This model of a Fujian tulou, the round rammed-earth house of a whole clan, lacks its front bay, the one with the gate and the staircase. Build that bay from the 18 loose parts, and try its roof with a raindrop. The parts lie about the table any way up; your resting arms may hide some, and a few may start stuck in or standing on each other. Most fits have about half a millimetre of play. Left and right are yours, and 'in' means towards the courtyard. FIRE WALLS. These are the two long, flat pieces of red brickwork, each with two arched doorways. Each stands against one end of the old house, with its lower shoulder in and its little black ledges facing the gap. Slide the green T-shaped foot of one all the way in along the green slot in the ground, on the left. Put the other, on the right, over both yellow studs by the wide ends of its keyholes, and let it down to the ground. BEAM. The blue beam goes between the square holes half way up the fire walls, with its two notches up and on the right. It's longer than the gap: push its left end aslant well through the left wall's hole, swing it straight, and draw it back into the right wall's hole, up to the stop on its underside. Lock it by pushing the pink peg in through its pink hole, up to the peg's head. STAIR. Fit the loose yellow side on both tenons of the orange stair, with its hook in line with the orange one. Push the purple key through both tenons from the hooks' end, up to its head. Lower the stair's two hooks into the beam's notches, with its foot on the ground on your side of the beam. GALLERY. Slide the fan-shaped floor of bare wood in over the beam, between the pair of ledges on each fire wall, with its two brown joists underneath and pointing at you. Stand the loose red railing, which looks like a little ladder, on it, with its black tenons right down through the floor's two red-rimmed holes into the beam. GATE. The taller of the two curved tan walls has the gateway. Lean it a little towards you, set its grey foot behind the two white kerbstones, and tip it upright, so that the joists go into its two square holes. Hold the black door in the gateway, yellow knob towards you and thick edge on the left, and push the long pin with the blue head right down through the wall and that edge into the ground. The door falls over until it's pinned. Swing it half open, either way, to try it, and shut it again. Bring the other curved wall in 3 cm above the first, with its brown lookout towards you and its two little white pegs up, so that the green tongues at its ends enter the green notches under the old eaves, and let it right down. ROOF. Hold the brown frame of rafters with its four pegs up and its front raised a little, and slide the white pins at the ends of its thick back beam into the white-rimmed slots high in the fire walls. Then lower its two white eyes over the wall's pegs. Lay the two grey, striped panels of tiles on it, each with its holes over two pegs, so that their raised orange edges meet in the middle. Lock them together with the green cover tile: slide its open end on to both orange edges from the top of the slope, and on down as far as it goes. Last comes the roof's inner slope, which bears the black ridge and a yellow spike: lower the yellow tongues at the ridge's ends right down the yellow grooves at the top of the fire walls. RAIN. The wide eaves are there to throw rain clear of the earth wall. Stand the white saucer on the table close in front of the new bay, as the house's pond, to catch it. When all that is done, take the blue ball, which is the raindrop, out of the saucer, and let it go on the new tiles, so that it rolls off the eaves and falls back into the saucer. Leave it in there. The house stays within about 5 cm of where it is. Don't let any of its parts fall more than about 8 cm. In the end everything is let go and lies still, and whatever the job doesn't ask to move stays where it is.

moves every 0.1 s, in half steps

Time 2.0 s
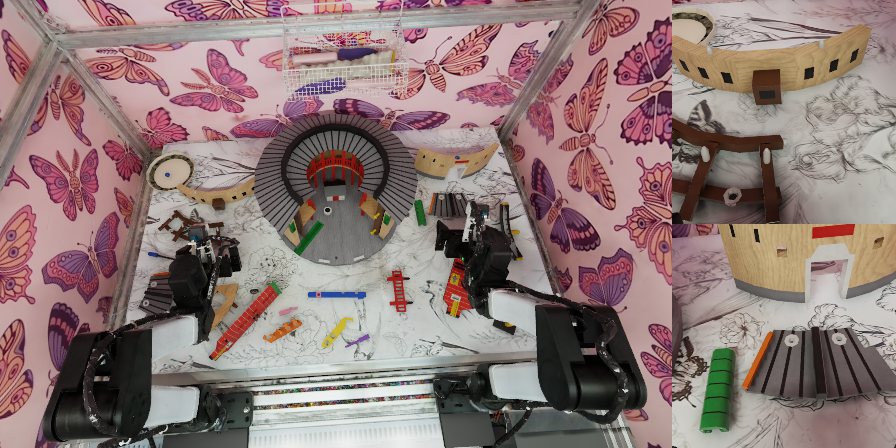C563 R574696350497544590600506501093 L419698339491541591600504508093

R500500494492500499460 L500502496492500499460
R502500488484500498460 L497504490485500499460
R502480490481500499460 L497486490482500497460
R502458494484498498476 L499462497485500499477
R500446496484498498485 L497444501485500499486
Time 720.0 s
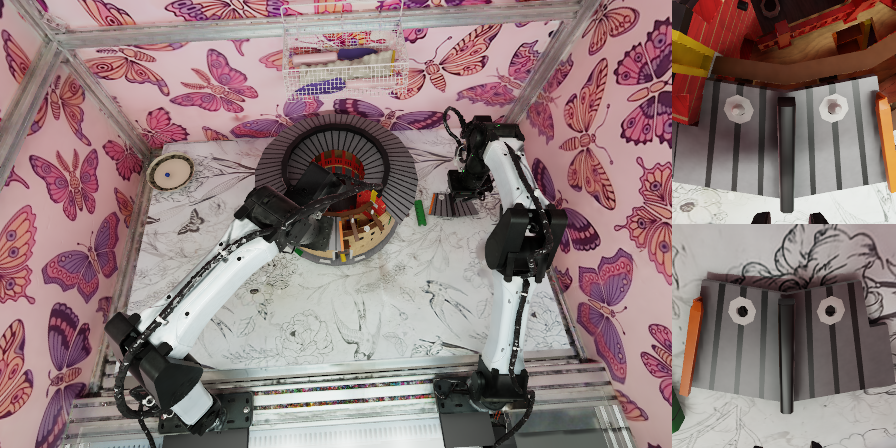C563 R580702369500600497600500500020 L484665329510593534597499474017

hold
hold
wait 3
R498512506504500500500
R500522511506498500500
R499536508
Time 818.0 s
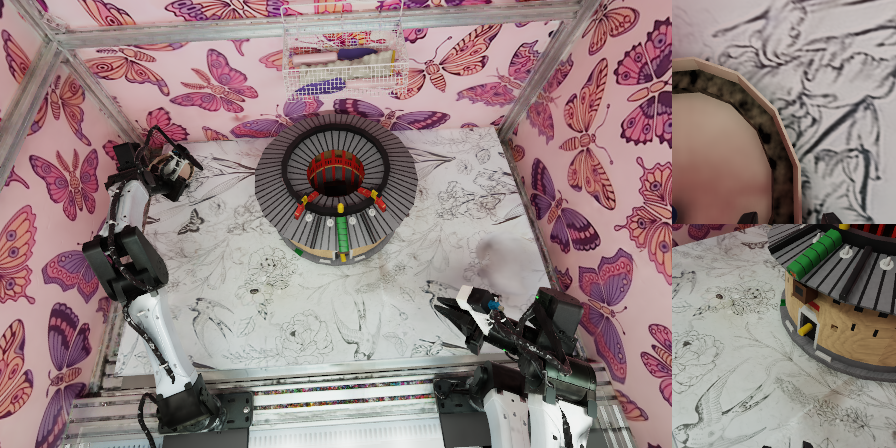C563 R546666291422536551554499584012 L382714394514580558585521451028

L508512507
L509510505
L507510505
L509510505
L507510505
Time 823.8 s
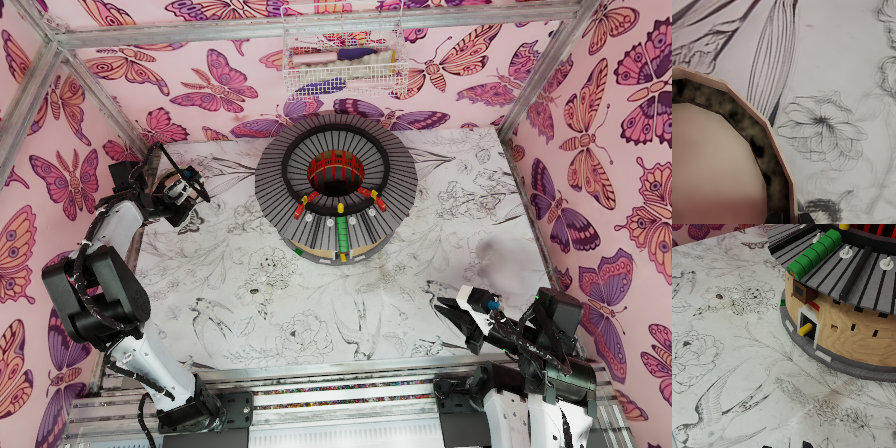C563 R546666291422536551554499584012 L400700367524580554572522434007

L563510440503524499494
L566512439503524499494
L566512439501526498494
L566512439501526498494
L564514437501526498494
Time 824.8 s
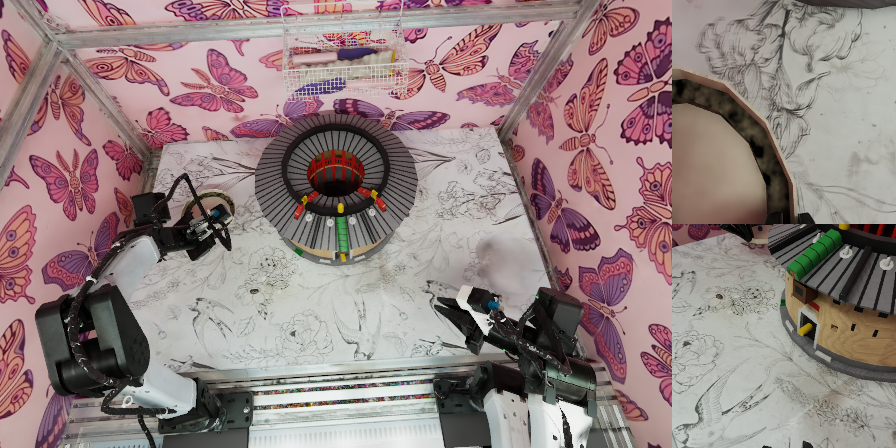C563 R546666291422536551554499584012 L421700344537580547552524418007

L563518430497524497494
L565518430498524495494
L563518430498524495494
L564520426495522496494
L564520426495522496494
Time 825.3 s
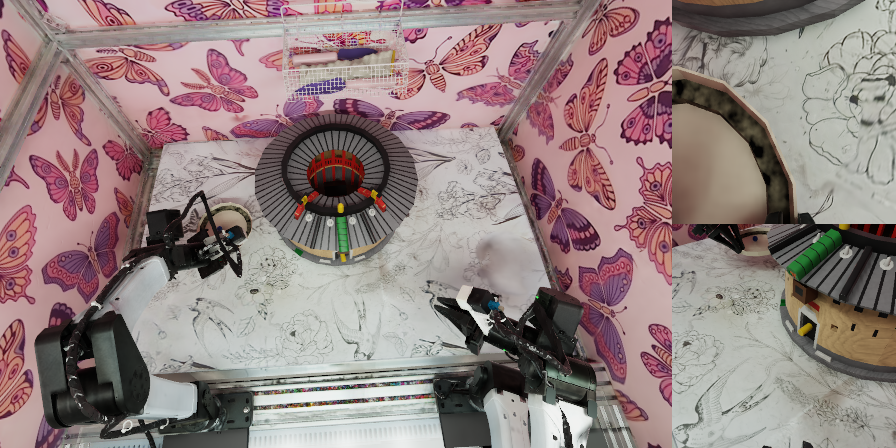C563 R546666291422536551554499584012 L432701332542580543541525412007

L564520426495522496494
L562522425495522496494
L560522424495522496494
L560522426495522496494
L560520426493522495494
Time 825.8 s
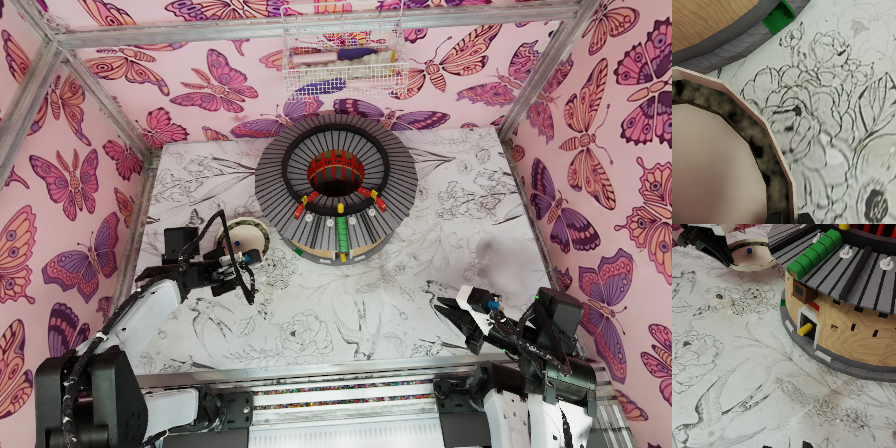C563 R546666291422536551554499584012 L443701321547580538530526408007

L560522424493522495494
L559522422493520495494
L557524421491520496494
L557522423491518496494
L553524426491518496494
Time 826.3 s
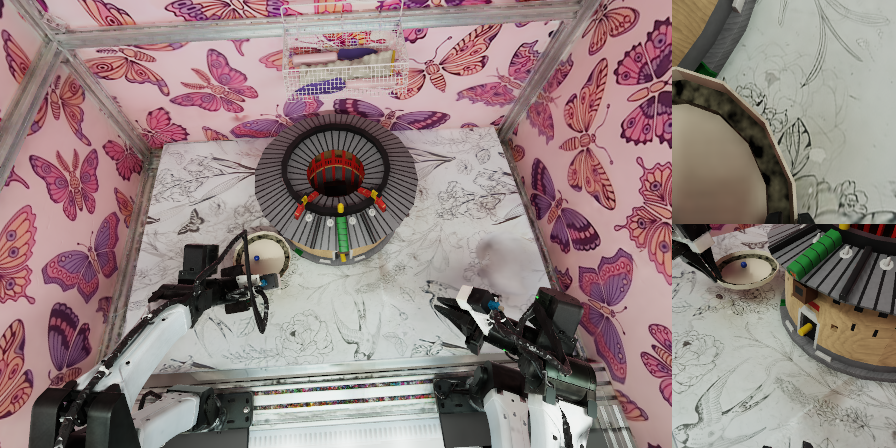C563 R546666291422536551554499584012 L454701309553579532516527405007

L550526423490516498494
L548526424489514500494
L547526426489514500494
L544528427491512501494
L543530431490512503494
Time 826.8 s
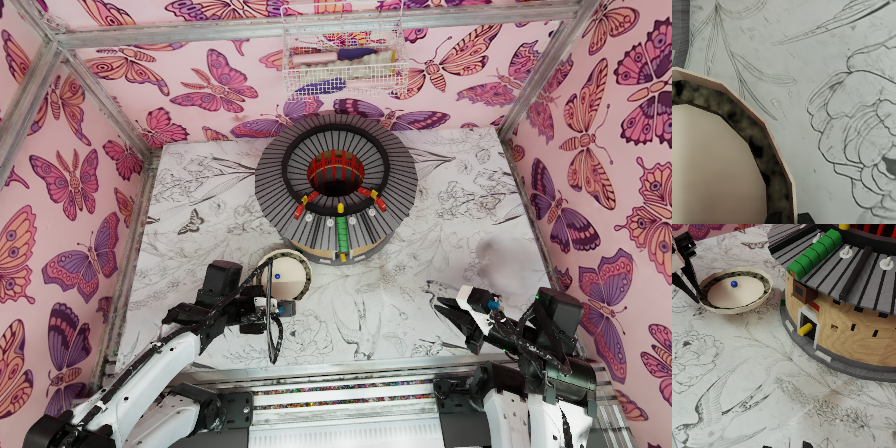C563 R546666291422536551554499584012 L466702296558578524503527404007

L542530433490510503494
L541526441492510504494
L542526445495508502494
L548528458497508503494
L552532468497506501495
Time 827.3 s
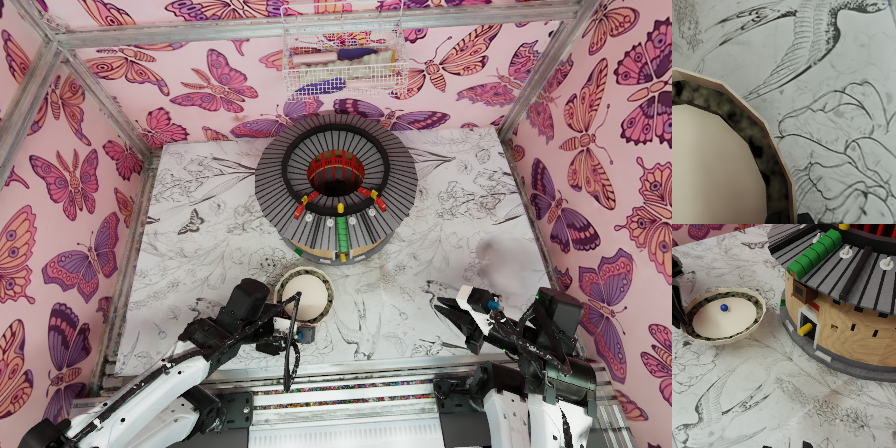C563 R546666291422536551554499584012 L477702286562577517491528404007

L551538489497504503494
L544546504494500504494
L524540509494498504495
L525528518
L528520523
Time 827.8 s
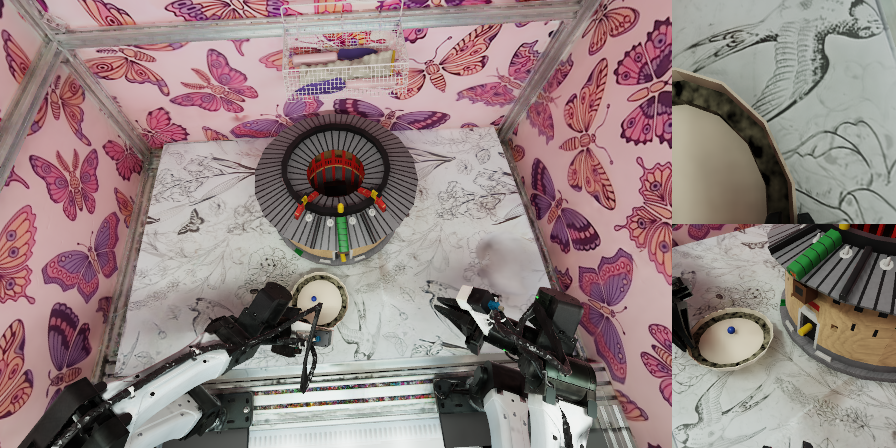C563 R546666291422536551554499584012 L485708285561578513488525404007

L530522522499498502495
L523524517
L520522516
L515522512
L514522509
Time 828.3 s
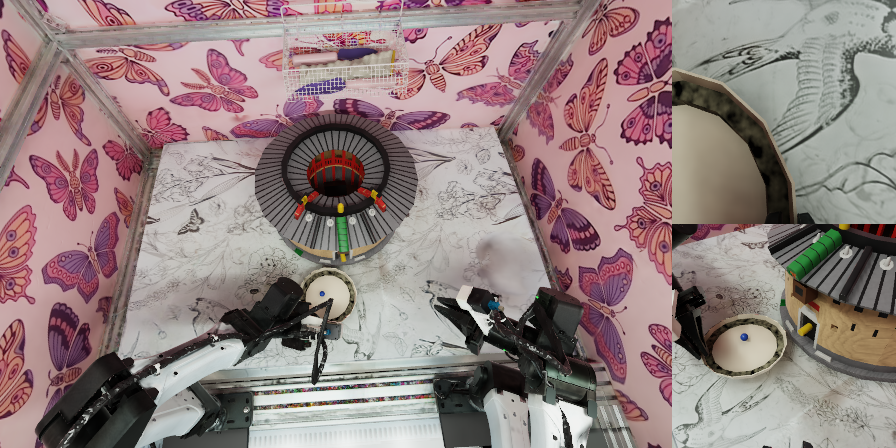C563 R546666291422536551554499584012 L489710289561578513488526404007

L512524509
L514522509498500506495
L510522508
L505518504
L499518497
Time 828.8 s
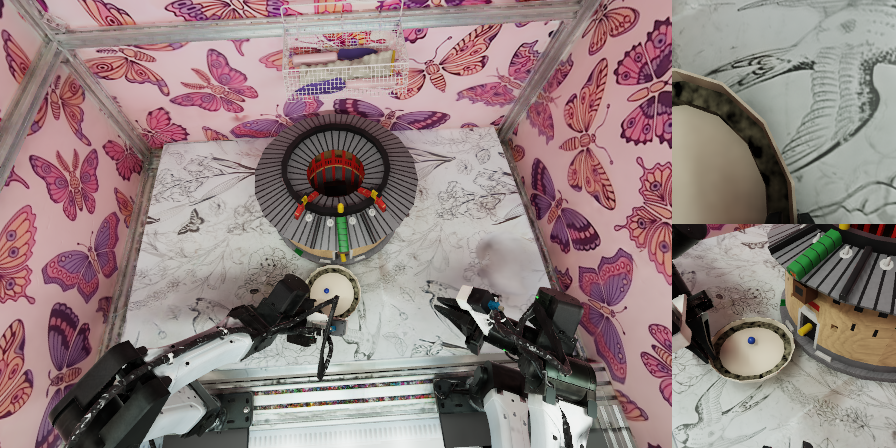C563 R546666291422536551554499584012 L491711291561578513488526404007

L496520494
L496520494
L495520496
L495518496
L495512496
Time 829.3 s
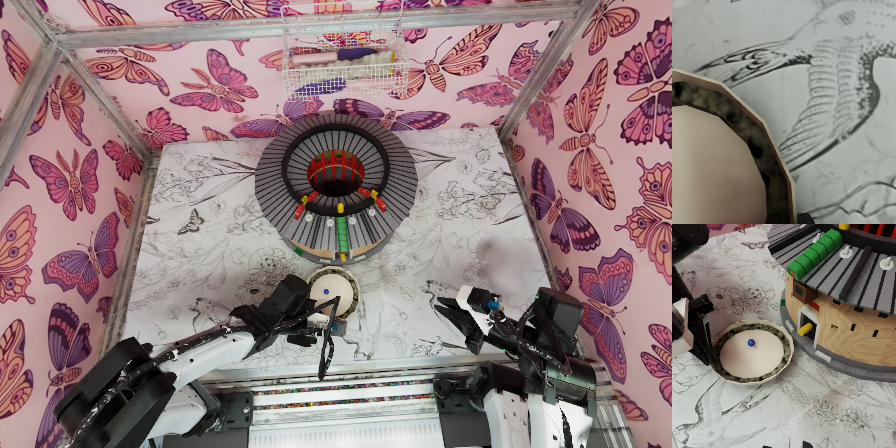C563 R546666291422536551554499584012 L491712290560579513487525404007

L497506497
L497504497
L497504497
L497504497
L498504495
L497504497
L497504497
L497504497
L497504497
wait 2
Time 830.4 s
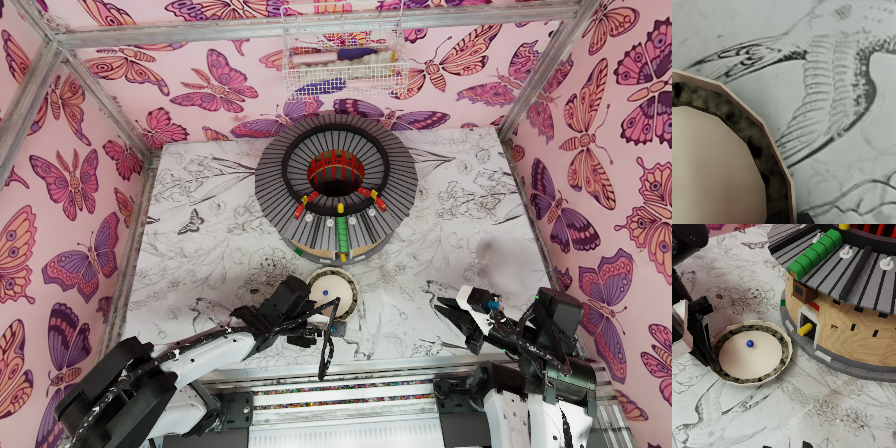C563 R546666291422536551554499584012 L491713290559580513488524404006

hold
L501506503501498498495
L501510503
L499514502
L500510504
L500508504
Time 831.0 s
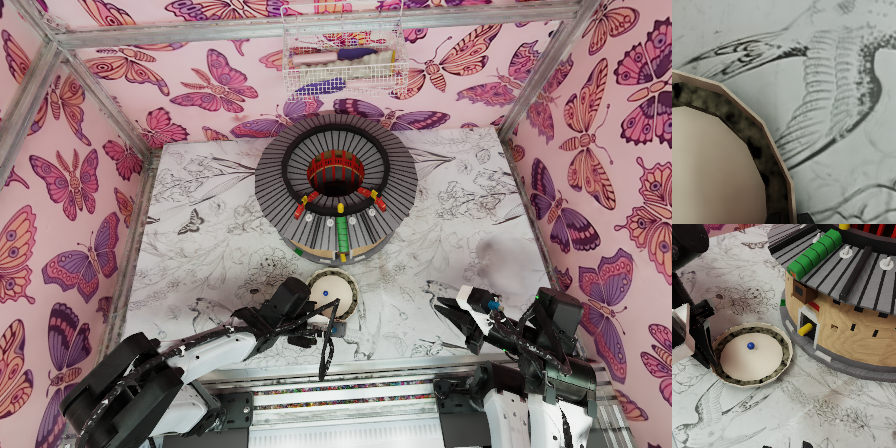C563 R546666291422536551554499584012 L491715290560579513488525404006

L497512501
L496514499
L493516495
L492516493495500502495
L491516490492500504495
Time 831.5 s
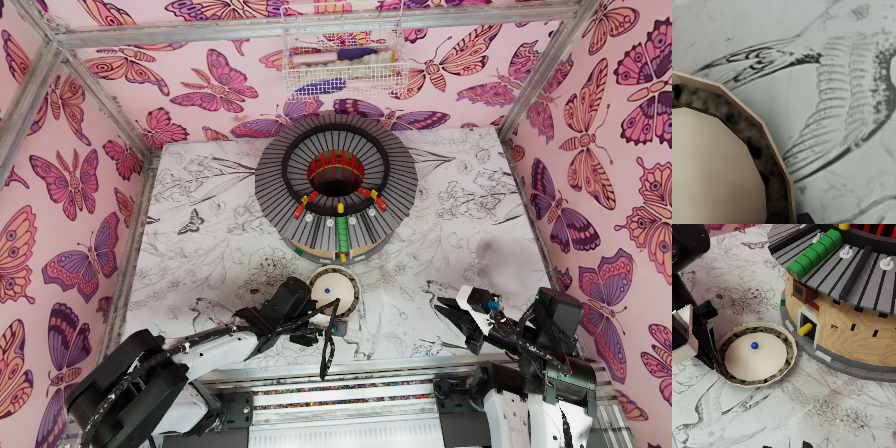C563 R546666291422536551554499584012 L492715292561577515489528405006

L490516488492500504495
L490516486492500505495
L489516485492500505495
L488516487492500505495
L488516487492500505495
L490514488492500504495
L490514488492500504495
L490514488492500504495
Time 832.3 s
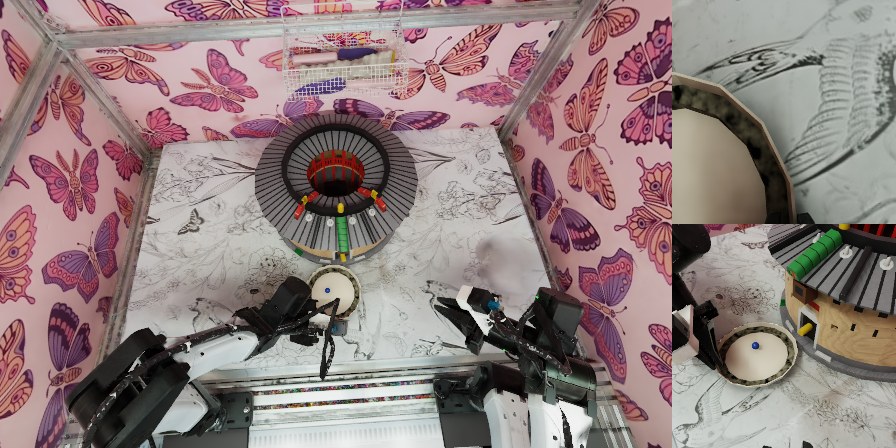C563 R546666291422536551554499584012 L493715292562577516489528405006

L490514488492500504495
L490514488493500506495
L490514488493500506495
L490514488493500506495
L490514488493500506495
L490512488493500506495
L490514488493500506495
L492510486494500504495
L495506485494500504495
L497504484
L497500486497500503495
L497502486
L497502486
L497500486497500503514
L497502486497500503511
L498500489497500501508
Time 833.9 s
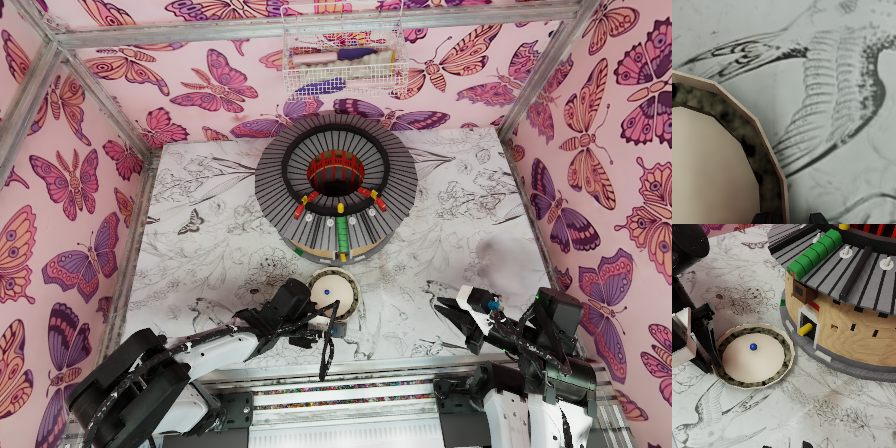C563 R546666291422536551554499584012 L492716290561578514489525404017

L504492500
L504492501
L504492501
L502492505
L504492508
